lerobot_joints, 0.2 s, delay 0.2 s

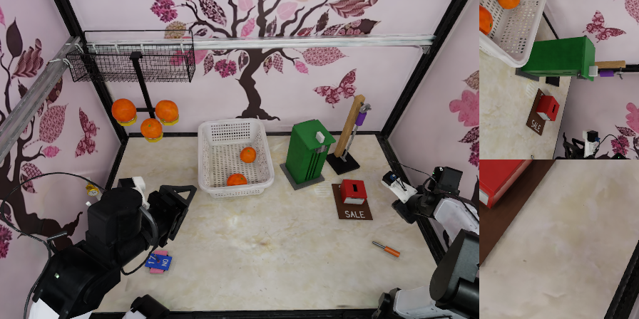R joints -29 81 49 -26 -13 -63, 321 -435 112, 56 -5 -82, 50 -78 38, 40. L joints -31 39 69 -54 0 -78, 180 188 369, 77 -48 -42, 23 -39 89, 61. Camera -139 77 873, 65 -1 -76, -2 -100 -1
{"right_j1.pos": -29.2, "right_j2.pos": 80.9, "right_j3.pos": 49.2, "right_j4.pos": -26.4, "right_j5.pos": -13.2, "right_j6.pos": -63.1, "right_grip.pos": 43, "left_j1.pos": -31.1, "left_j2.pos": 38.9, "left_j3.pos": 68.8, "left_j4.pos": -54.4, "left_j5.pos": 0.5, "left_j6.pos": -77.9, "left_grip.pos": 64}

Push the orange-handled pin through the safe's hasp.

{"right_j1.pos": -36.2, "right_j2.pos": 81.0, "right_j3.pos": 53.8, "right_j4.pos": -46.5, "right_j5.pos": -13.2, "right_j6.pos": -79.5, "right_grip.pos": 43, "left_j1.pos": -31.1, "left_j2.pos": 38.9, "left_j3.pos": 68.8, "left_j4.pos": -54.4, "left_j5.pos": 0.5, "left_j6.pos": -77.9, "left_grip.pos": 64}
